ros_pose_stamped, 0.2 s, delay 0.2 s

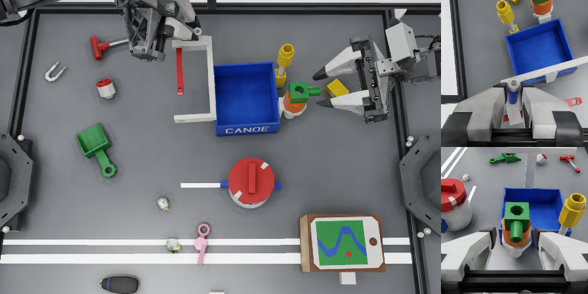R 154 -194 141, -8 93 -37, 100 9 1, 45. L 222 36 228, 7 -63 -77, -96 17 -24, 14. Camera -158 -16 821, 29 1 -96, 0 -100 -1
right_pose: {position: {x: 0.1544, y: -0.1935, z: 0.1408}, orientation: {x: -0.556, y: -0.613, z: -0.384, w: 0.410}}
right_gripper: {position: 0.0446}
left_pose: {position: {x: 0.2221, y: 0.0356, z: 0.2284}, orientation: {x: 0.573, y: -0.746, z: 0.291, w: 0.173}}
left_gripper: {position: 0.0135}

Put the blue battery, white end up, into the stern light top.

right_pose: {position: {x: 0.1547, y: -0.1940, z: 0.1408}, orientation: {x: -0.557, y: -0.611, z: -0.384, w: 0.410}}
right_gripper: {position: 0.0458}
left_pose: {position: {x: 0.2310, y: -0.0839, z: 0.2503}, orientation: {x: 0.604, y: -0.647, z: 0.340, w: 0.319}}
left_gripper: {position: 0.0000}
